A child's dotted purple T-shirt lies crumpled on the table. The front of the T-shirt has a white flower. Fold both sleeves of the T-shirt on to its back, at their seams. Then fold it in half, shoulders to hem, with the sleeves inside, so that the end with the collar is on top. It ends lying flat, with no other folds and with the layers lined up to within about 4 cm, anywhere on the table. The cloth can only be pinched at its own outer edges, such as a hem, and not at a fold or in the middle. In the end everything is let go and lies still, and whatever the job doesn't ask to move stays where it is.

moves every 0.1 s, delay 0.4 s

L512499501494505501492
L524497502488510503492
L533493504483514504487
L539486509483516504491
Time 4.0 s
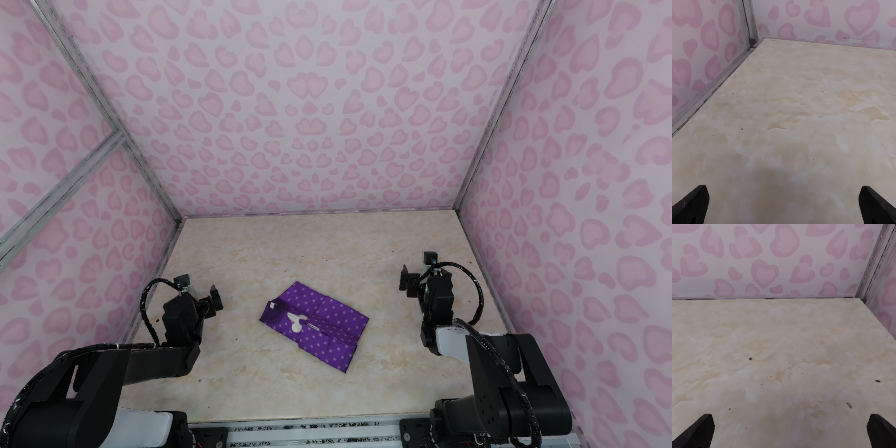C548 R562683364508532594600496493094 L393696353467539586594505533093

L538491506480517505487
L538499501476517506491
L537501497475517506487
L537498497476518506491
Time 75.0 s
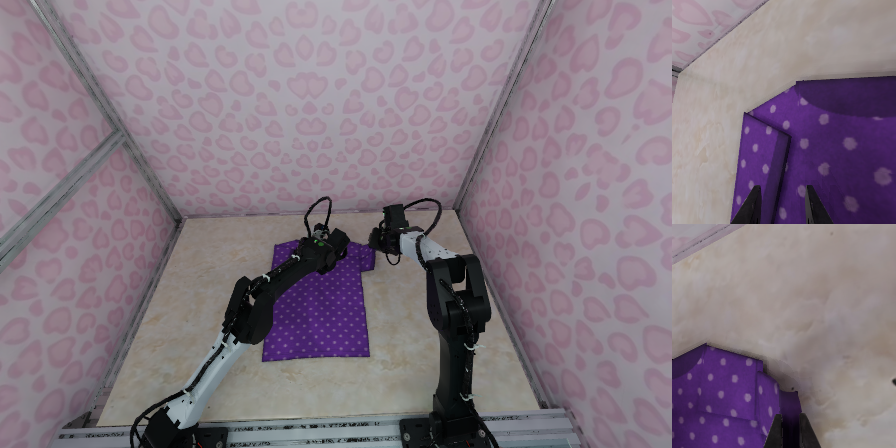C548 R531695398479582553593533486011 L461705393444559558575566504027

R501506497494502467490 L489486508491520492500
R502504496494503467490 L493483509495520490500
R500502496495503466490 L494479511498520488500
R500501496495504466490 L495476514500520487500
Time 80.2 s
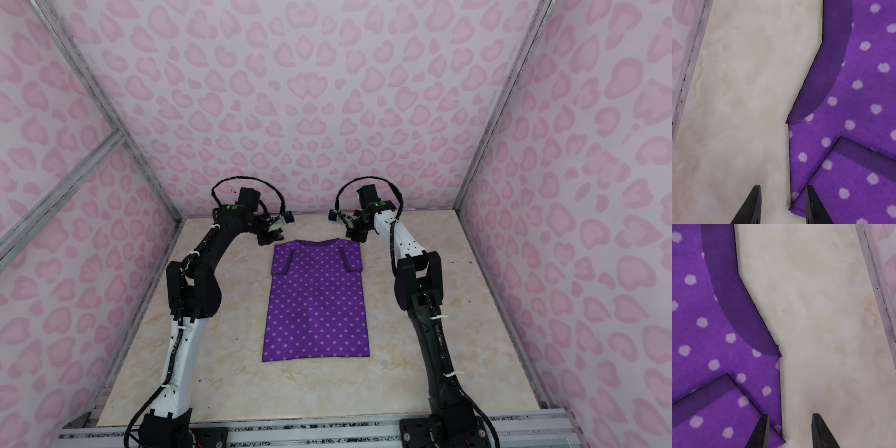C548 R509697413462584538526470592027 L448702410544583535525526407027

R490496494498495507500 L500503497
R491497496498496506500 L500503497
R493498497498497505500 L499503498
R496498498499498504500 L499503498
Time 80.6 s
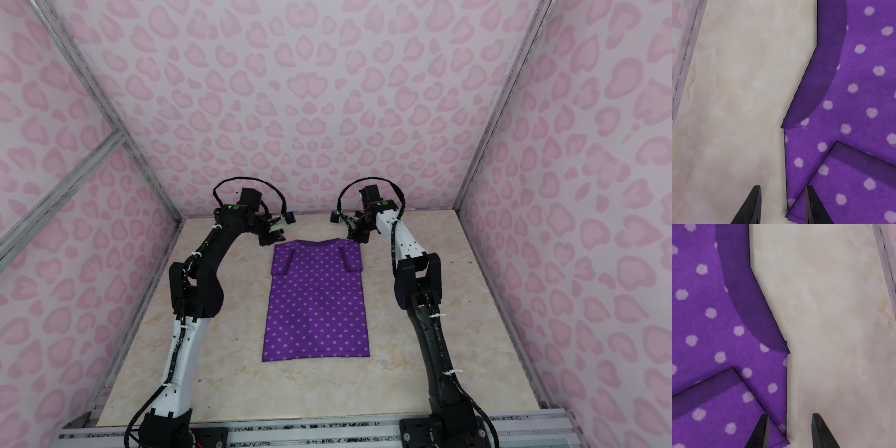C548 R509698411458585533521473594027 L449702409545583533524525406027

R498501497 L499503498
R500501498 L499503499
L499503499
R500495502 L500503499
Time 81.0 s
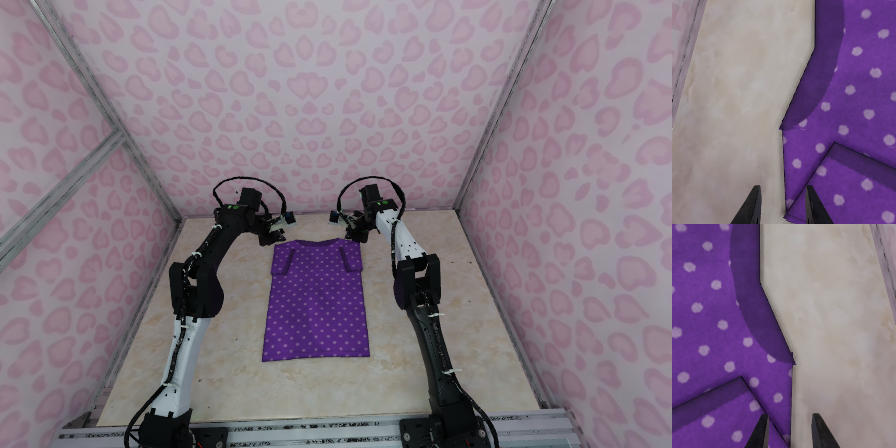C548 R507697411453583531519475595027 L449702409546583533524524406027

R500495502 L500503499
R500495502 L500503499
R501495502 L499503499
R500495502 L499503499
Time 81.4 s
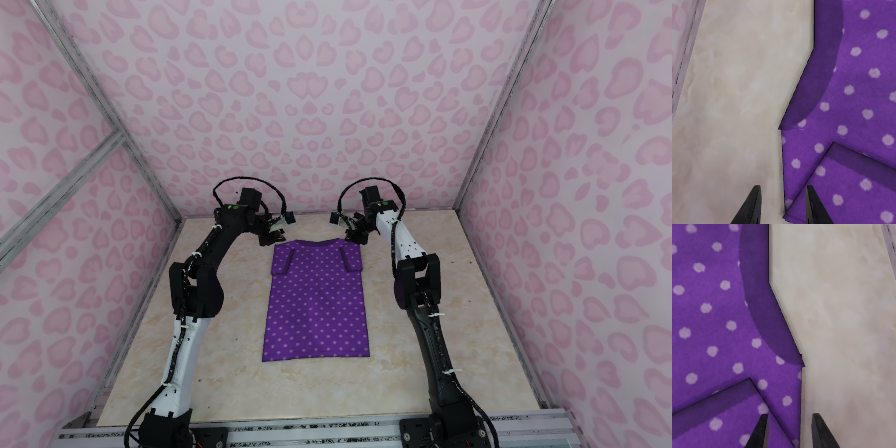C548 R507699410452583529519478596027 L450703409546583533524524406027

R501495501 L500502499
R501495501
R501496501
R501495501
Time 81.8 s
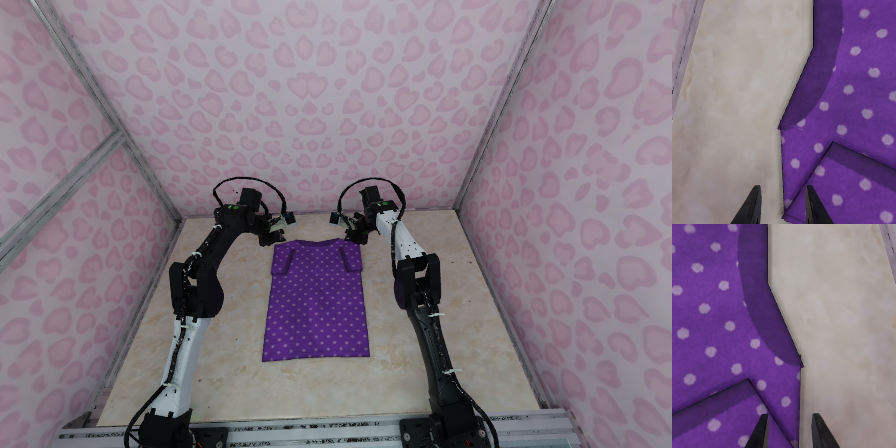C548 R507699410452583529519477596027 L449703409546583532524523406027

R500495501
R501496501
R500496501 L500498501
R501496501 L500498501
R499500506502503499500 L506502507502498500500
R496503512503505499500 L513506512504495500500
R496511512503505498500 L513513513503495500500
R498518511501504498500 L511518511502495501500
R499523508499504498500 L505518509500496502500
R499528504497503498500 L498517508500496503500
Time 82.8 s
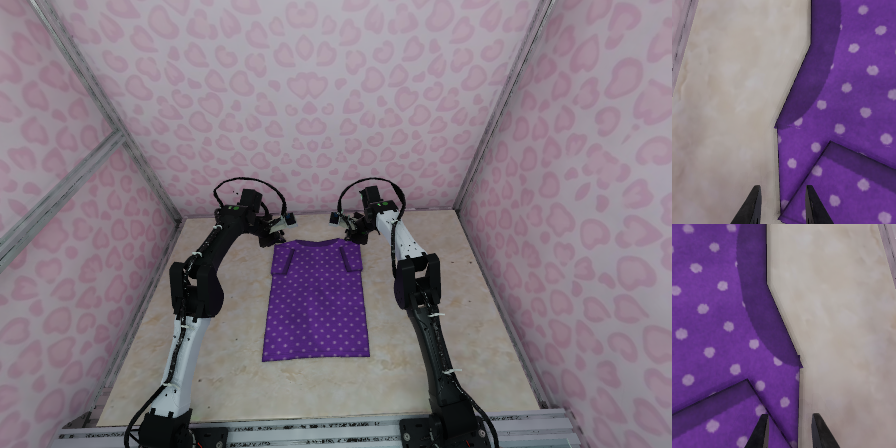C548 R507699410452583530519476595027 L450704409546583532524523406027

R498535503496502498500 L497512507501497503500
R498539501495502498500 L496505507502497502500
R499538500495502498500 L497500508503498502500
R499537500496502498500 L497504506502498502500
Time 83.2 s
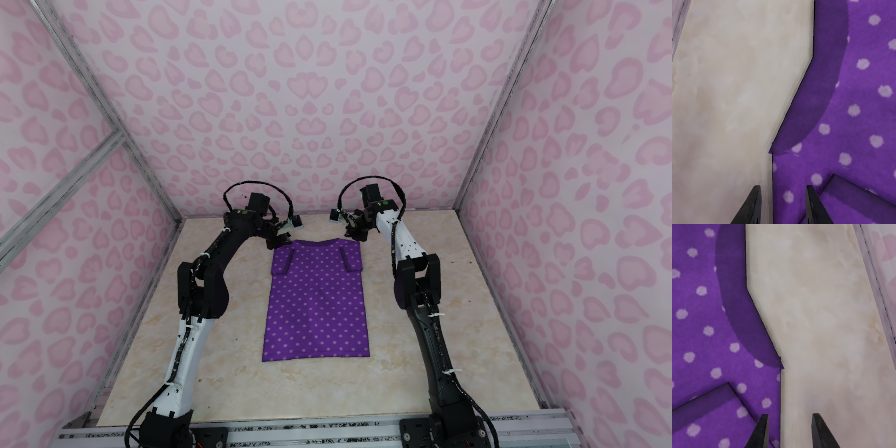C548 R508697413453581535522472594027 L454710410546583532526522406027

R499538499496502498500 L497507505502498502500
R499537498495501497500 L496509505502498502500
R499531499496501498500 L496509504501498502500
R498527500497501498500 L496508503501498502500
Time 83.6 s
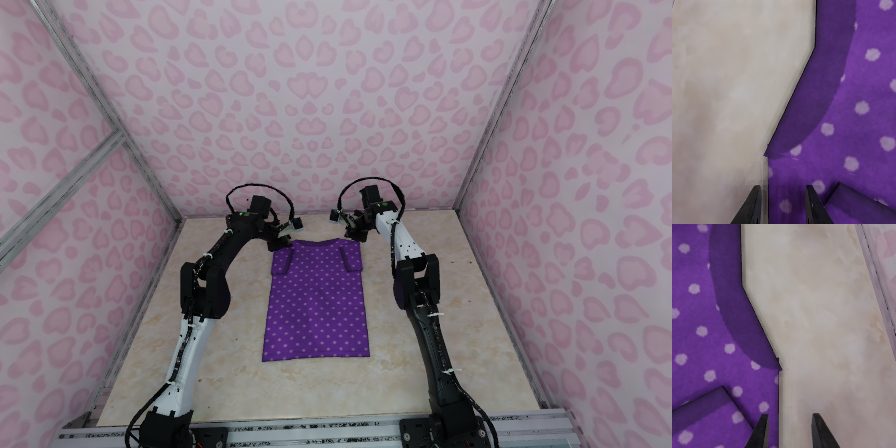C548 R507699414453581535522472593027 L454712410545583532527522406027

R498529499497501498490 L495508502500498503489
R499529499496501498490 L495508501499498503489
R499530498496501498494 L494508499498498504493
R499528497496501498500 L495507499499498503500
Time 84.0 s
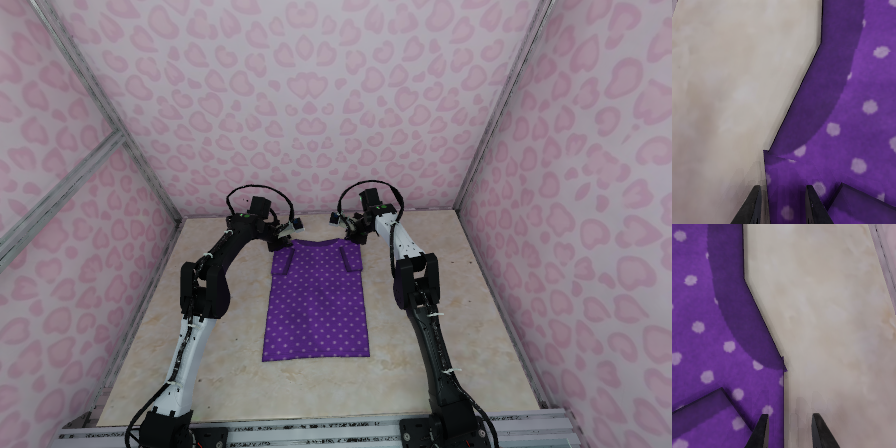C548 R508702414454582535523473594027 L454713412546582534527523407027

R499528497496501498500 L495507500499498503500
R499527497495501498500 L495507500499498503500
R499522497496501498494 L495506499499498503495
R498513498497501499494 L496506499499498503495
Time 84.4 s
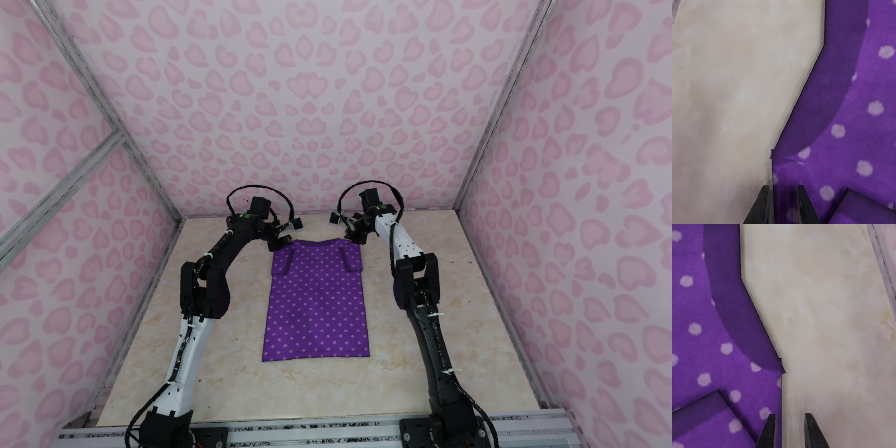C548 R507702414454581536523472593018 L454713412546582534527524407017

R500507498 L496506499499498503500
R500507498 L496505498498499502500
R500507498 L497505498
R501507497 L497505498
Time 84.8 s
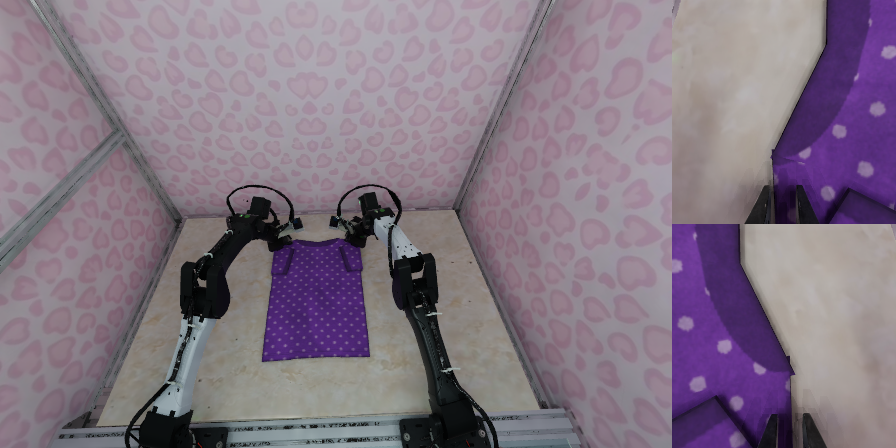C548 R507707414455582534523474594013 L454713412546582535528525407013

R501506497498500499487 L498505497498499502486
R501506497498500499487 L497505498498499502486
R501506497498500499489 L497505497498500502489
R501506497498500499489 L497504497498500501489
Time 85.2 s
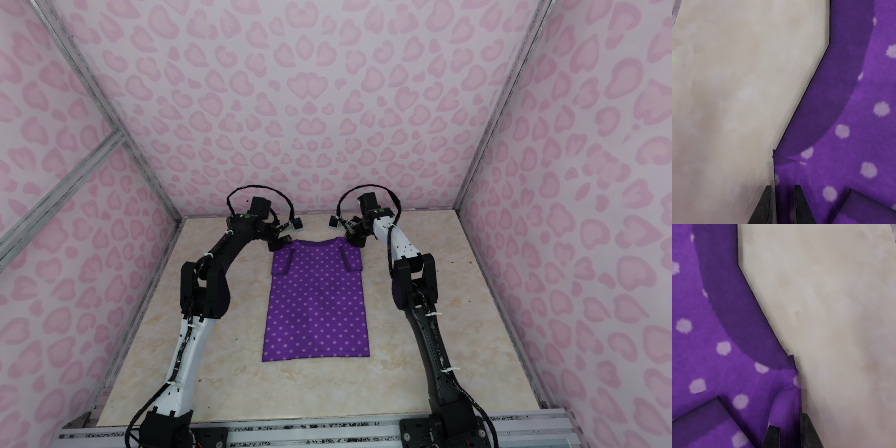C548 R507707414455582534524474594013 L454713412545582535528525407013

R501506497498500499489 L498505497498500501489
R501506497 L499505497
R501505497 L499504497
R501505497 L499504497
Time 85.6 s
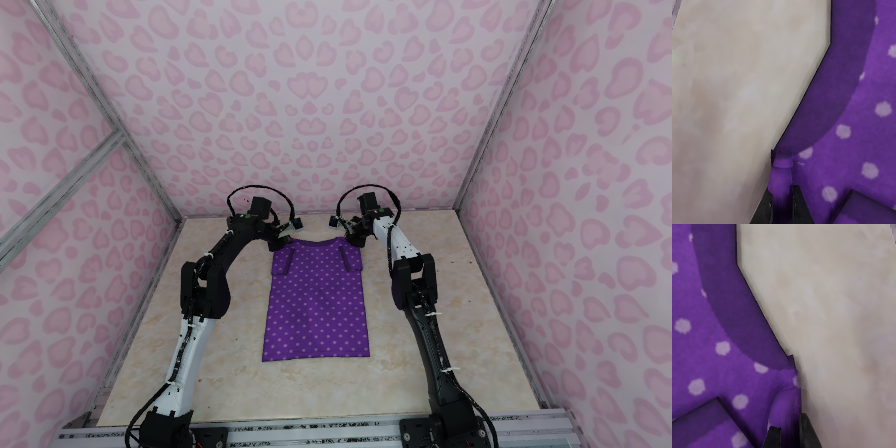C548 R507707414455582534524474594012 L454713413545582536528525407012

R501505497 L500505497
R501505497 L502504497
R500505497 L502504497
R501505497 L502504498
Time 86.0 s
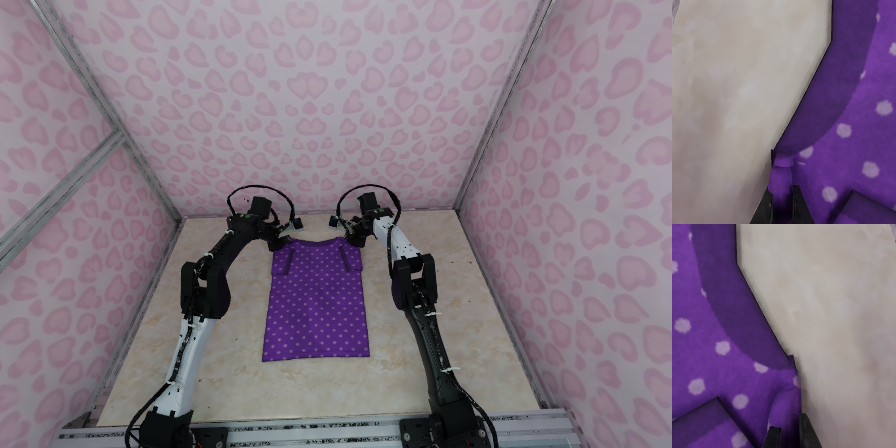C548 R507707414455583534524474594012 L454713412543583536528525407012

R501505497 L501504498
R501505497 L501504498
R501505497 L501504498
R501505497 L501504498
R500505497 L501504498
R500505497 L500504499
R500505497 L500504499
R501505497 L500503499
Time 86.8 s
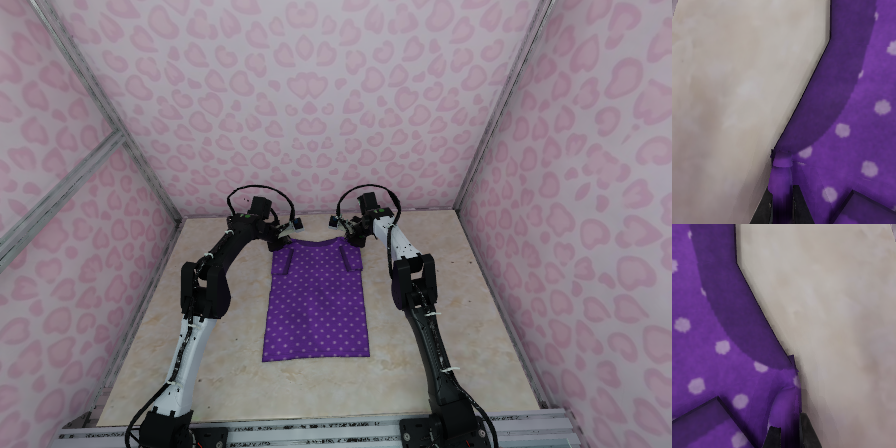C548 R507707415455583534524474594012 L454713412543583535528525407012

R501505497 L500504499
R500505497 L500503499
R500505497 L499503499
R500505497 L499503499
R501505497 L499503499
R499481495501496505490 L501480497502503495490
R498458494503493510490 L502457496504507490490
R497437488504491513490 L504435490505509487490
R495416483504489516490 L505414486506510484490
R494418487506491515490 L506416490507508486490
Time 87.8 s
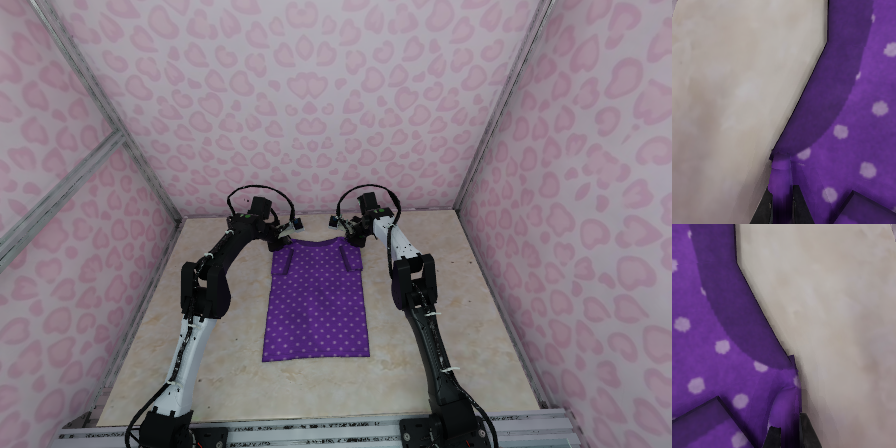C548 R507707415455583534524474594012 L454714412544583535528524407011

R494419497510493514490 L508417499512506488490
R495421506514495512490 L511419508516505489490
R494425509515496511490 L511420512518504490490
R495428511516496510490 L511420514518503490490
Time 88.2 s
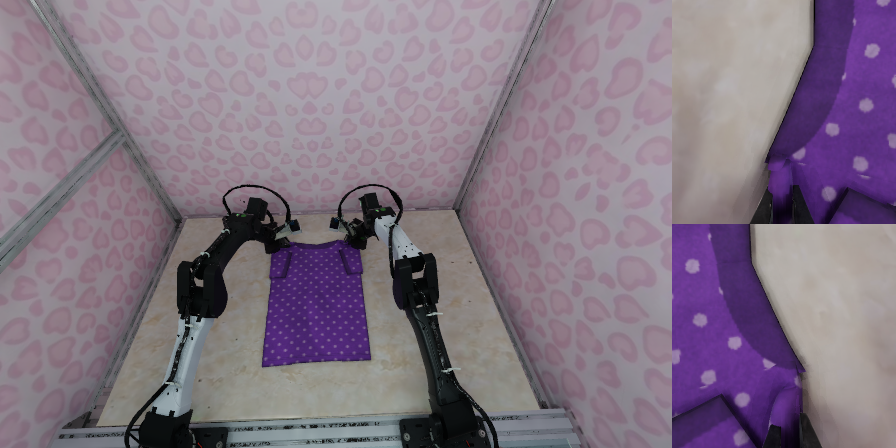C548 R507707409451583525520482596012 L453713407550582526524516404011

R495428512516497510490 L510421515518503491490
R496430512516497509490 L509425515518503491490
R496419500513496509490 L507414503516503492490
R496435498511497507490 L504427502513502494490
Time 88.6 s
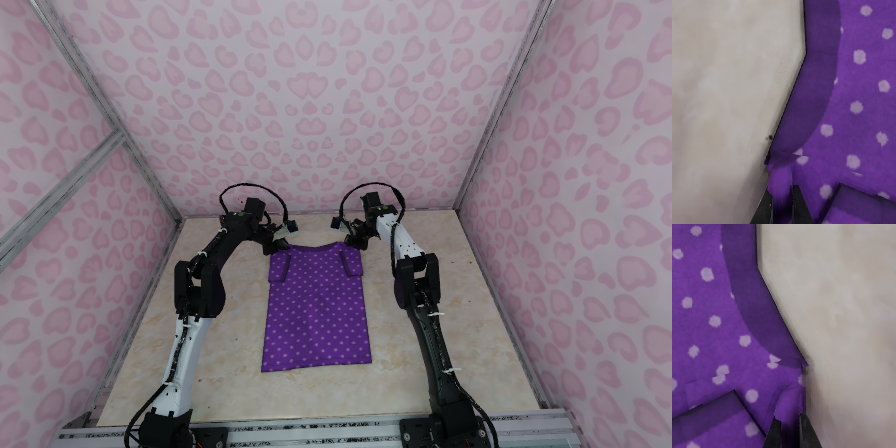C548 R507704407447582521518486597012 L453711404553582522522512403011

R497436486506496505490 L502426489509503495490
R498443471501496504490 L500437474503504496490
R499448459496495503490 L499442462498504497490
R500448448495494503490 L498441451497505498490
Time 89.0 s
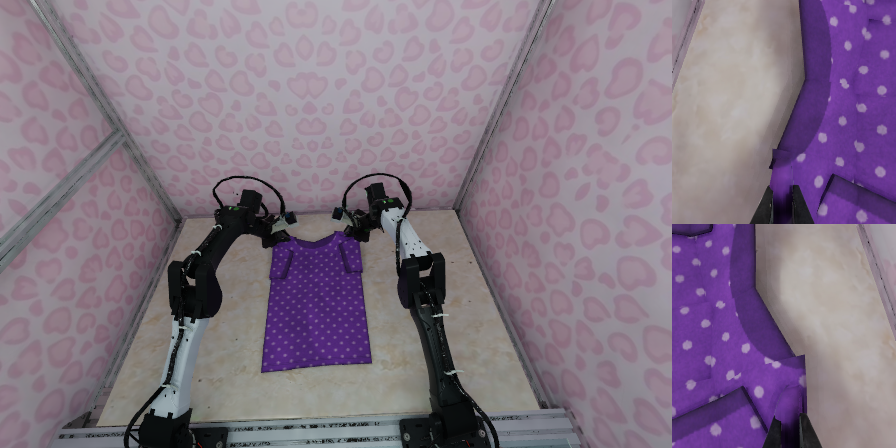C548 R506686408440575529517477596012 L456693406559575530521522405011

R500448443495493503490 L498443444496506498490
R500456437495493502490 L499451438496506498490
R499463436496493502490 L500459435496506499490
R499477439496494501490 L501472439496506499490
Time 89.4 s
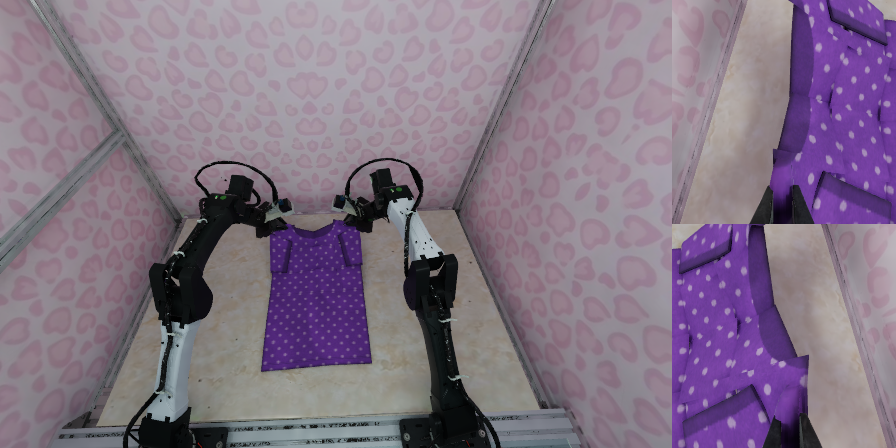C548 R506671402437572528514475596012 L457678400563572530518524405011

R498485446497494501490 L502479446498505500490
R497491451497494501490 L503486451499505500490
R496498468498495500490 L504494466499504500490
R495504467498496500490 L504498467500504500490
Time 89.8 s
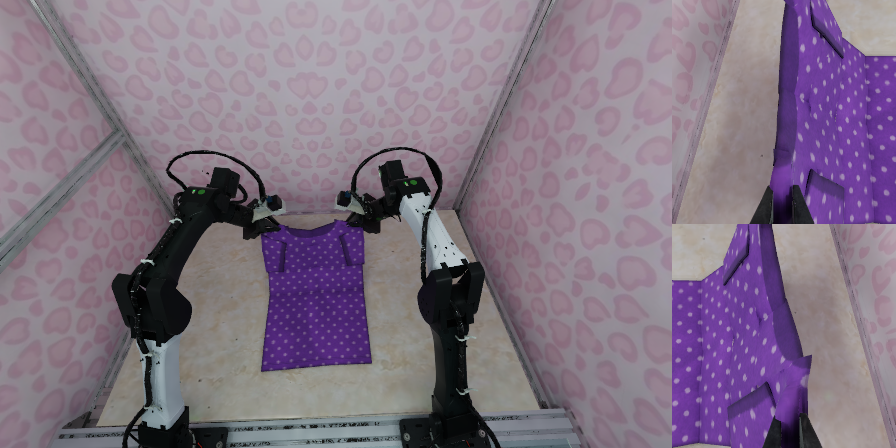C548 R508654384434571523509477597012 L456661382566571525514521403011

R496509463498496500490 L503503464500504500490
R496511455498495500490 L503506456500504501490
R496511456502495500490 L504507457503504500490
R495515459503496501490 L505510460505504500490
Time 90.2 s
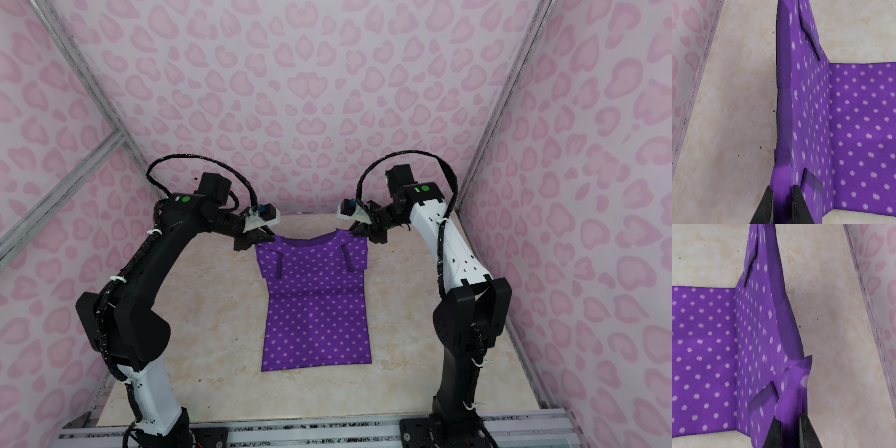C548 R510648370432571520505478597012 L456655368567571522510520403011

R496522461503496500490 L504517463505503500490
R495528466503497500490 L504524467505502500490
R495531469503497500490 L503528471505502500490
R496534470503498500490 L503529473505501501490
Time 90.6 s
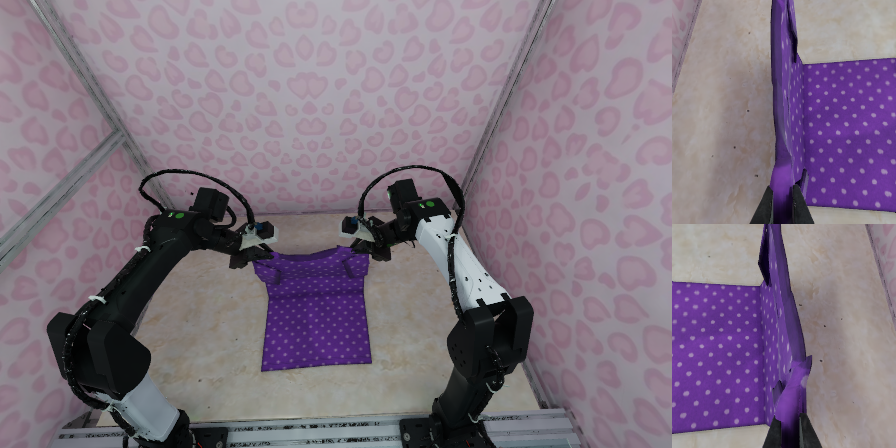C548 R510651356432572516502479598012 L457658353568571518507518402011

R496524482503499500490 L503519485505500501490
R497525483503499500490 L502520485506499501490
R497528482504500500490 L501524484506499501490
R498537473503500499490 L500533476505499502490
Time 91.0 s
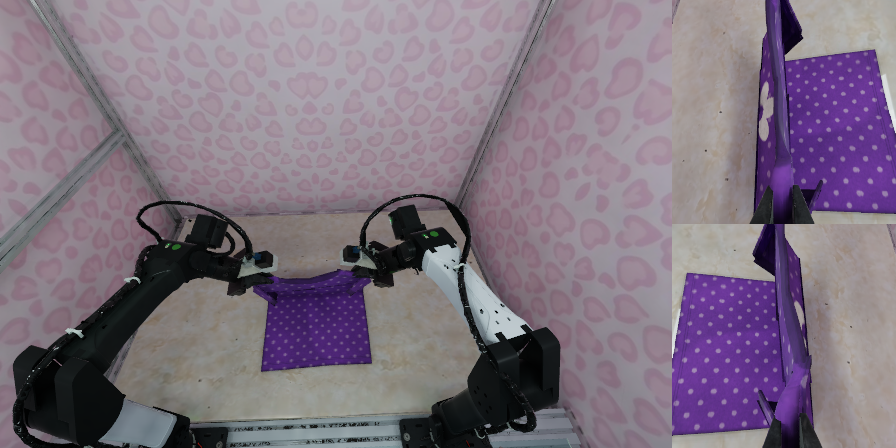C548 R511660341431571515498477597012 L458667338569570516502520402011

R498528480 L500525485505498503490
R498526484504501498490 L500524487506497503490
R499529484505501498490 L500525486508497502490
R501539475505501497490 L499532478508498503490
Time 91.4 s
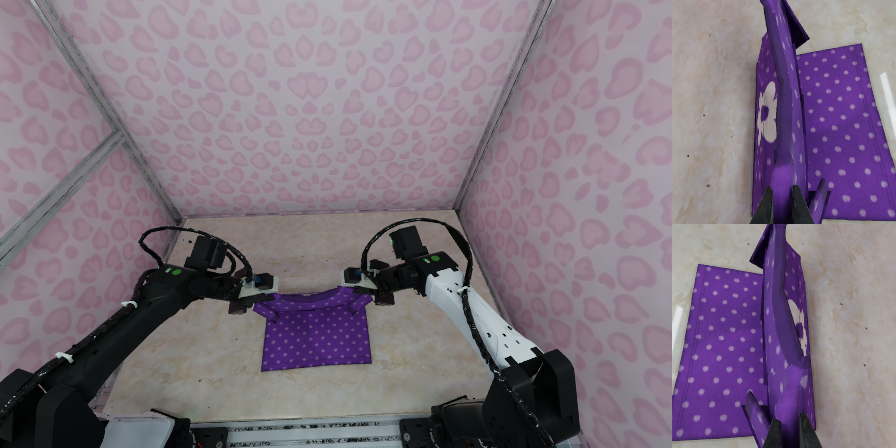C548 R510666334430570516496474596012 L459672331570569517501523403011

R502531483504502497490 L499525486506497503490
R501529485506502497490 L499523489508497503490
R501530485508502497490 L499525489510497503490
R501536478507502496490 L499531482510498503490
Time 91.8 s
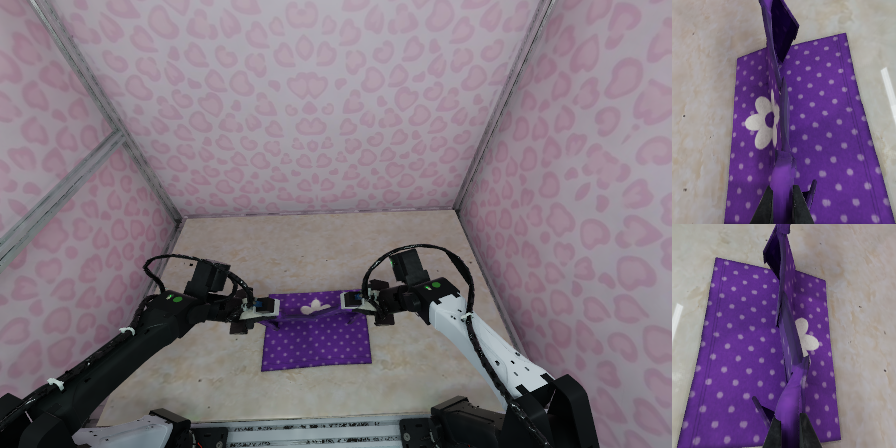C548 R510673326429568517494470595011 L459680323570569519499527404011

R502536481508502496490 L499531484511497504490
R502531488509503496490 L499527491512497503490
R502529493509504496490 L499522496512496503490
R502522498507504497490 L498515503510495502490
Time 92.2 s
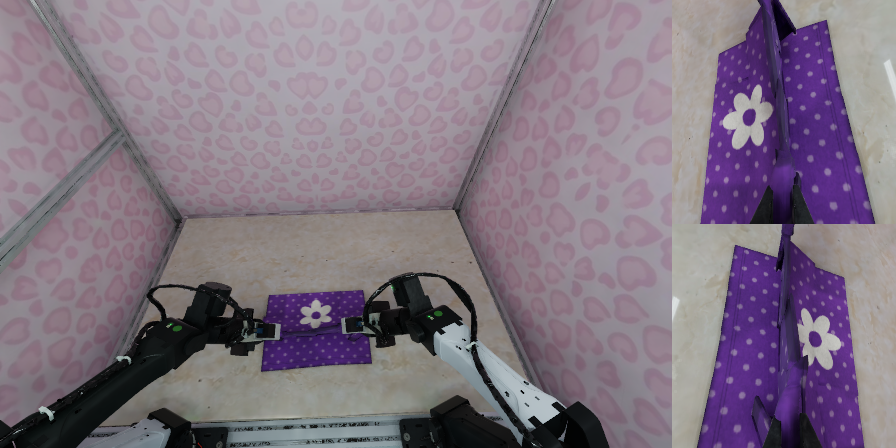C548 R510681317429567520492464593011 L460688314570568521496533406011

R502519501506504497490 L499512505509495502490
R503517502506504497490 L498511506508495502490
R503518500505504497490 L498512503507496502490
R503517499504504497490 L498512503506496502490
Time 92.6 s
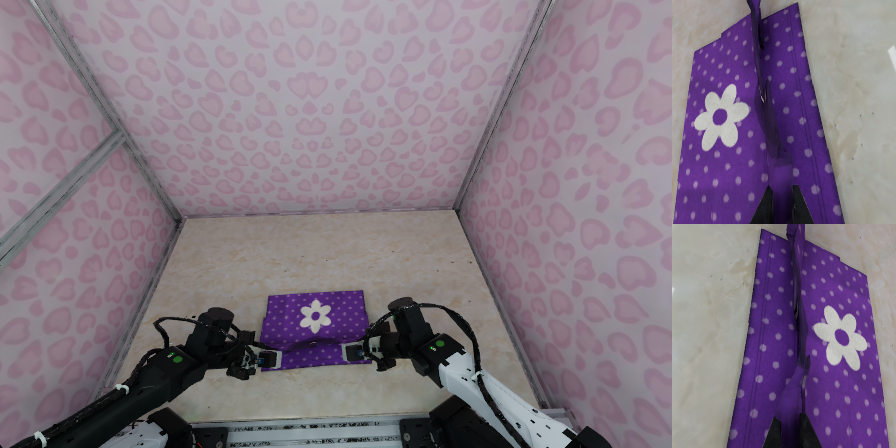C548 R510690309429567523489456589011 L460697307569568525492541409011

R503516501504504497490 L498511503506496502490
R503516501503504497490 L498510503506496502490
R503516500503504497490 L498510503505496502490
R503515500503504497490 L497509504505495502490
